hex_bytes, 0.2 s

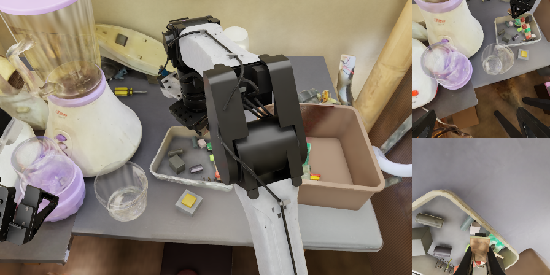R -7 606 503, 8 99 7, 74 -10 67, 16. L -254 450 259, 23 76 60, 94 -2 -33, 94. Camera 665, 0 78 62, 100 0 0

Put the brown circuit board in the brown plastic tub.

7F47FD8148077F17FEDE8800800800800800800000
